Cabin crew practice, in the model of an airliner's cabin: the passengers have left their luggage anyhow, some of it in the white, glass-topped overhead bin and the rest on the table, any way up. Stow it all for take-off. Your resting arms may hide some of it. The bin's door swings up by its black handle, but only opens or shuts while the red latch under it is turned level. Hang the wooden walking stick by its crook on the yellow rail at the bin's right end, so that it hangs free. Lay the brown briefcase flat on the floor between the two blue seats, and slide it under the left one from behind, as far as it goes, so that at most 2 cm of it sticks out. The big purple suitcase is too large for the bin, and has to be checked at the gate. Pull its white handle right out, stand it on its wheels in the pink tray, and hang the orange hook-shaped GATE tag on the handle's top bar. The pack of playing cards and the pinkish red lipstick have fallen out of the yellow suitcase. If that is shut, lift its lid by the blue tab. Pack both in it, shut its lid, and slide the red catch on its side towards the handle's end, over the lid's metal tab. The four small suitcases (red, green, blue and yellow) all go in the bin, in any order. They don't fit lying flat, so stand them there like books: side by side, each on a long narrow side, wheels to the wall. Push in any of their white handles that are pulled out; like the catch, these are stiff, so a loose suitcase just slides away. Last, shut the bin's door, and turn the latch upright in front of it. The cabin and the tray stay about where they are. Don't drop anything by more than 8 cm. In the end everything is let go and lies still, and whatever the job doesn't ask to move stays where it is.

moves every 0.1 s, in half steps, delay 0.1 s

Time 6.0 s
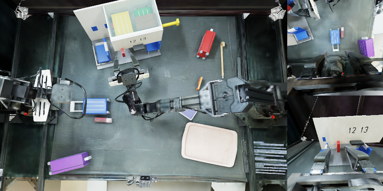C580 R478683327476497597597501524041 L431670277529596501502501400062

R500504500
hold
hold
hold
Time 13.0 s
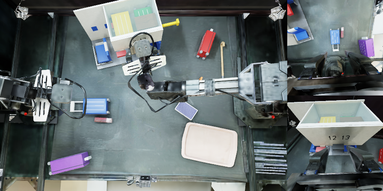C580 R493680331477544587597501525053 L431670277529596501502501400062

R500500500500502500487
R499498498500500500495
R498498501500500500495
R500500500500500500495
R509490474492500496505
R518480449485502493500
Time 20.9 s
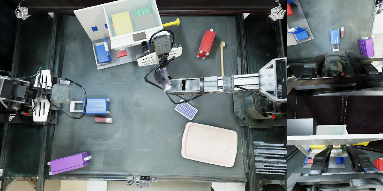C580 R504666340473518595596501527044 L431670277529596501502501400062

R492512506
R491510501
R493510500
R493510500
R492508499
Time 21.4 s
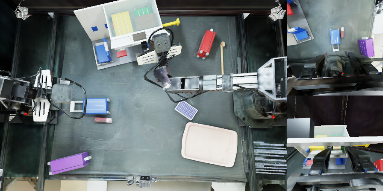C580 R503667341473518595596501527044 L431670277529596501502501400062

R496506501
R497504500
hold
hold
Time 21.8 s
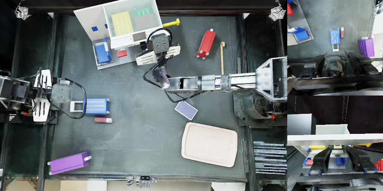C580 R503668341473519594596501527044 L431670277529596501502501400062

hold
hold
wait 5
R500500500500500500474
R500500500500500500474
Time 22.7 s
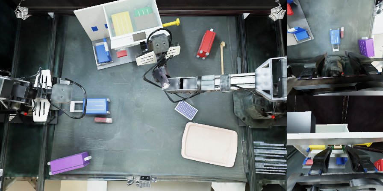C580 R503668341473519594596501527039 L431670277529596501502501400062

R500498500500500500485
R500500500500500500491
R500498500500500500491
R500498500500500500491
R501492477
R501480453503500500490
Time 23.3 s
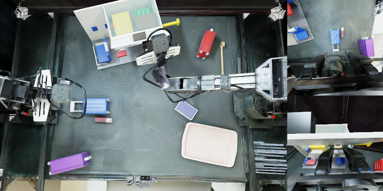C580 R503668341474519595596501527028 L431670277529596501502501400062

R510480424
R515480404
R523484401
R528490404
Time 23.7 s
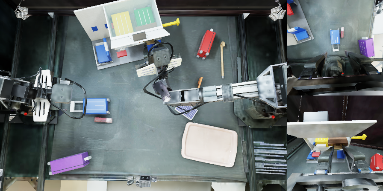C580 R504667328474518595596500527028 L431670277529596501502501400062

R520500410
R512508413500500500490
R483540414496500498490
R454570417494500495490
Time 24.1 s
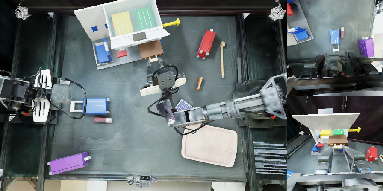C580 R506668313474519595596501527028 L431670277529596501502501400062

R437588434492502496490
R430594449490502497490
R429594489490504500490
R427594515490504500490
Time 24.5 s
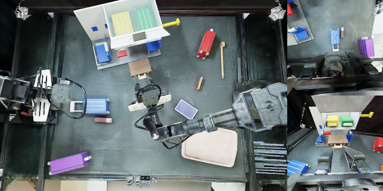C580 R495683302475524594597499526028 L431670277529596501502501400062

R430590547490502500490
R435584570491504501490
R449564573
R462544568
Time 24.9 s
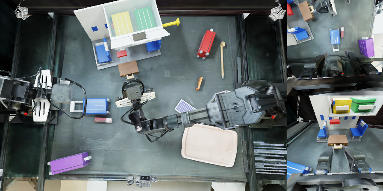C580 R483699309477530593597501524028 L431670277529596501502501400062

R471526560
R480518558
R481512560
R482510561
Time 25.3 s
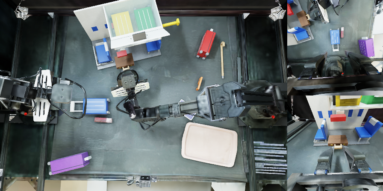C580 R478706319477530592597501524028 L431670277529596501502501400062

R483508556
R484506553503500500490
R489502532
R494496516
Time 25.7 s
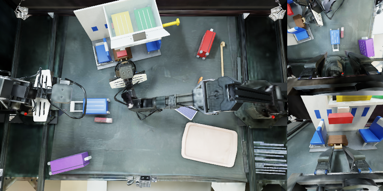C580 R476709328477530593597501523028 L431670277529596501502501400062

R496490505
R497492502
R497490502
R497492500
R498492501
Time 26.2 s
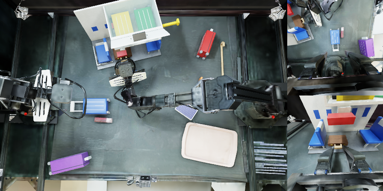C580 R476709330477529593597501523028 L431670277529596501502501400062

R497492500
R497492500
R498492501
R497492500
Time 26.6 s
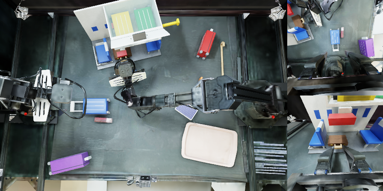C580 R475709330477529593597500524028 L431670277529596501502501400062

R501496502
R500494500
R500496500
R500496500
R500496500
R500496500
R500496500
R500496500
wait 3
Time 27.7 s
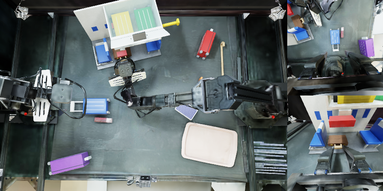C580 R475708330477529593597501524028 L431670277529596501502501400062

hold
R495508511
R494514519
R492516527
R494522523
R495526521502500496490
R493528515
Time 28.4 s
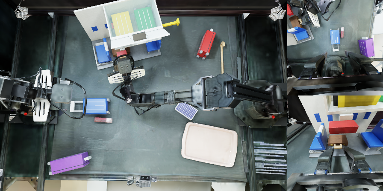C580 R474708333476529593597503524028 L431670277529596501502501400062

R493528515
R495530518
R497530520502500496490
R499528516
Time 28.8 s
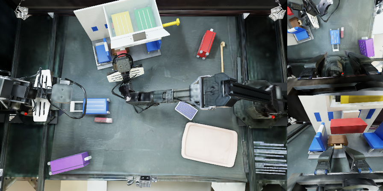C580 R473709335476528593597502524028 L431670277529596501502501400062

R500524510
R500522507
R501522504
R501520504
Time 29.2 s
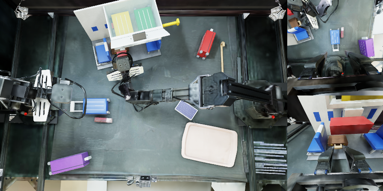C580 R472710336476528593597502525028 L431670277529596501502501400062

R501514504
R501510502
R501506502
hold
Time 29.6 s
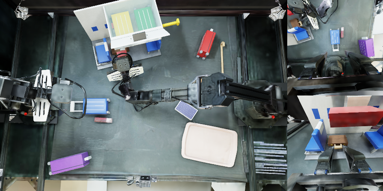C580 R472712336476528593597501524028 L431670277529596501502501400062

hold
hold
hold
R499500498500500500514
R499500498500500500514
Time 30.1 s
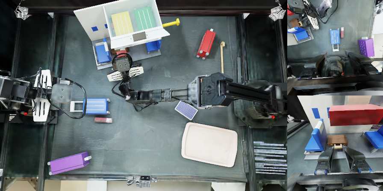C580 R472712336476528593597500524029 L431670277529596501502501400062

R502500499500500500510
hold
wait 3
R509494471
R514484444502500499500
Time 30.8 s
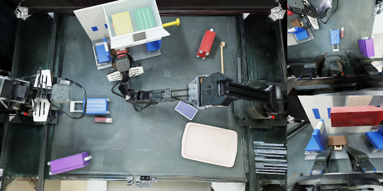C580 R473712336477528593597500524040 L431670277529596501502501400062

R520466417503500498500
R520448403505498497500
R529436430512494475500
R541432464519492455500
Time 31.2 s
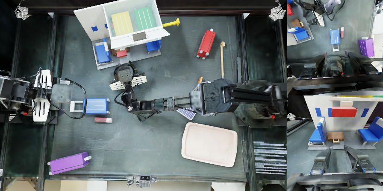C580 R477709325478526594597493524040 L431670277529596501502501400062

R547432491524492444494
R549432500527490442494
R548432498526488440493
R547432494526488440500
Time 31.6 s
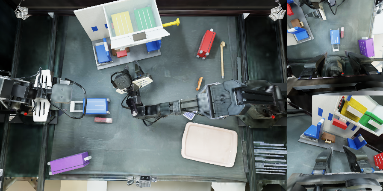C580 R485699324481520596585454526034 L431670277529596501502501400062

R546432492526488440495
R545432491527488442500
R546434492527488442495
R546436492526486440500
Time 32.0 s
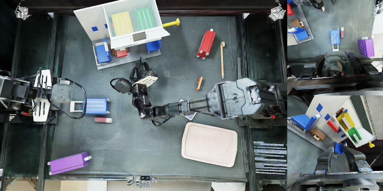C580 R493689324481511598557420520028 L431670277529596501502501400062

R547436494526486440495
R547438494526486440500
R543444494525488448494
R538452495521490456500
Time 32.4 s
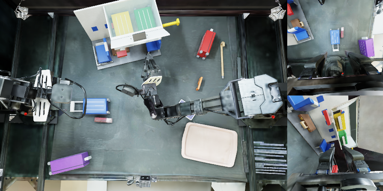C580 R500679323477504597519402509023 L431670277529596501502501400062

R527464493514492471500
R520474493509494481500
R511484495504496492500
R505490494
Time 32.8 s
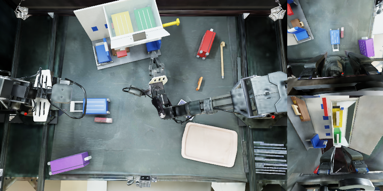C580 R504673323474501596500400501020 L431670277529596501502501400062

R501494492
R501494492
R503496493
R499496491
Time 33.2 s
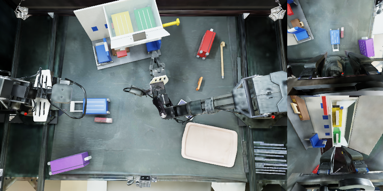C580 R504673323473501596499400500020 L431670277529596501502501400062

R501496494
hold
hold
hold
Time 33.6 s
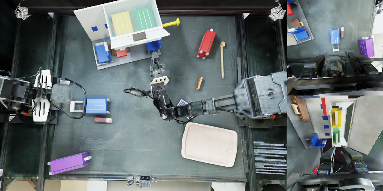C580 R504672323472501596500400500020 L431670277529596501502501400062

hold
R493504525
R486504546
R489504547
R490504551498502501500
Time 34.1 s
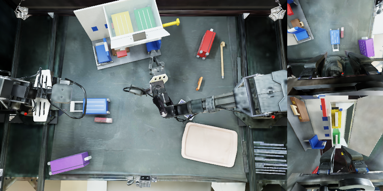C580 R503672326471500596500400500020 L431670277529596501502501400062

R486504542
R484504540
R489506532
R490508527
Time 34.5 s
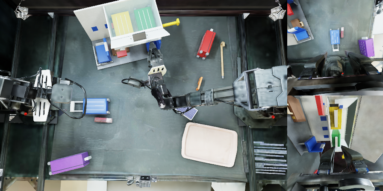C580 R502672332471501596500400501020 L431670277529596501502501400062

R490510524
R490510524
R491508526
R491508526
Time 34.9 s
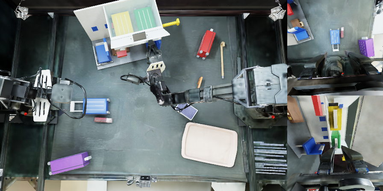C580 R501671335471501596501400501020 L431670277529596501502501400062

R491508526
R493508522
R494508516
R495512511
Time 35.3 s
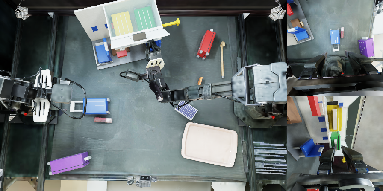C580 R500671337471501596501400501020 L431670277529596501502501400062

R496510512
R497510510
R498508511
R500508510
R500506510
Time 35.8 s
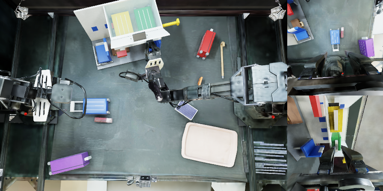C580 R499672337471501596501400501019 L431670277529596501502501400062

R502506510
R502504510
R502504510
R505506504
R506504498
R510508493
R512508489
R509506489
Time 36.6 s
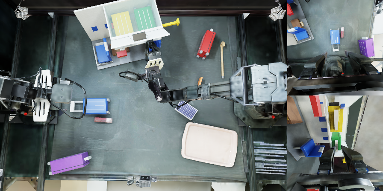C580 R500672337472501596501400501019 L431670277529596501502501400062

R505504489
R503504490
R503504490
R503504490
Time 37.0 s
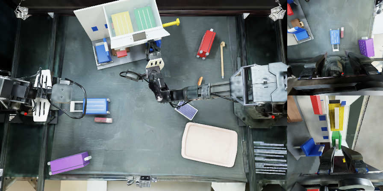C580 R501672338472501596500400501019 L431670277529596501502501400062

R500502490
R500502493
hold
hold
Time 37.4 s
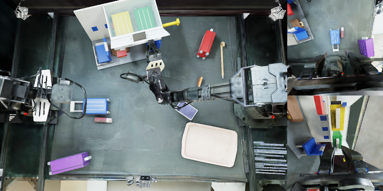C580 R501673336472501596500400501019 L431670277529596501502501400062

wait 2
R497498507
R496498512
R494496516
R492496520
R491496521
R492498516
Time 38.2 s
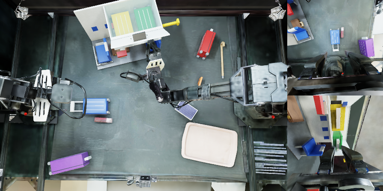C580 R500673338471501596500400501019 L431670277529596501502501400062

R494498512
R495500506
R495500506
R496500508
R496500508
R497500507
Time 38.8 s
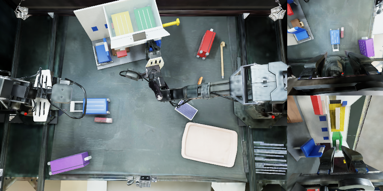C580 R500673339472501596501400501019 L431670277529596501502501400062

R498500504
hold
hold
hold
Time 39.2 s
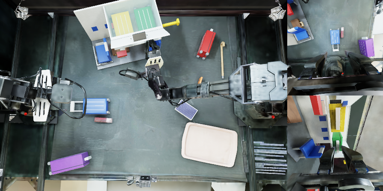C580 R500673339472501596500400501019 L431670277529596501502501400062

hold
R500500500500500500481
R500500500500500500481
R500498500500500500492
R500498500500500500492
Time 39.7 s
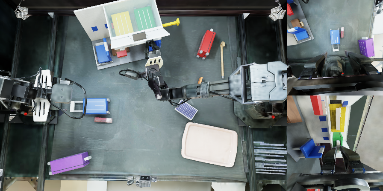C580 R500673339472501596500400501009 L431670277529596501502501400062

R500498500500500500492
R504488478
R508478455503500500492
R516476425
R521476402
R526482394
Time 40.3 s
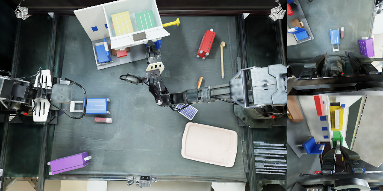C580 R501672332473500596499400500010 L431670277529596501502501400062

R530484396
R531486402
R531484402
R532486407
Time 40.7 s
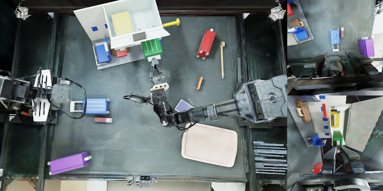C580 R505671315472500596499400500010 L431670277529596501502501400062

R530488410500500497492
R526488436504500478492
R519486457510500461492
R513482481513500449492
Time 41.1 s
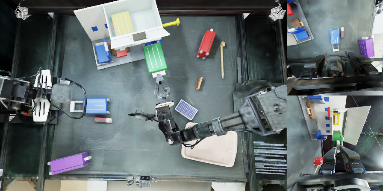C580 R509671301472501596489401498010 L431670277529596501502501400062

R510478490516500442492
R511476492516500440492
R513478491515500438492
R514478488515498438492
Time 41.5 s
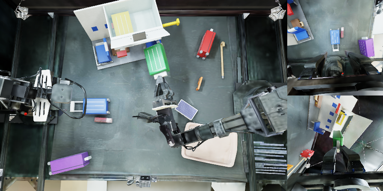C580 R509670300474503596452413490009 L431670277529596501502501400062

R514478488518498439492
R515478487518498439492
R515480487517498437492
R514480488517498437492
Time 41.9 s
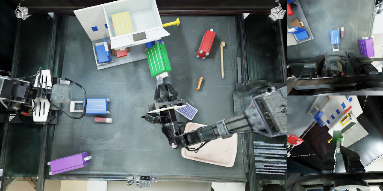C580 R510668298475504597422441482009 L431670277529596501502501400062

R515480490517498437492
R514482492518498439492
R514482492516498440492
R508490504513498452492
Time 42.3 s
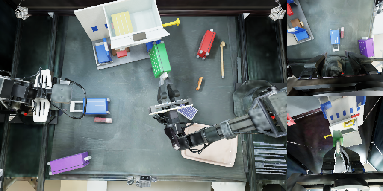C580 R511667297476504597405479478009 L431670277529596501502501400062

R504498517509500464492
R500508532505500479492
R498512543504500492492
R500508532
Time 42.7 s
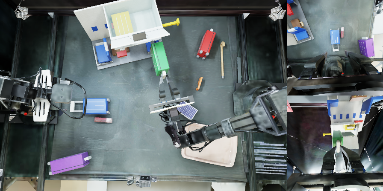C580 R511668300477505597403498477009 L431670277529596501502501400062

R502504516
R502504503
R504504499
R503504498
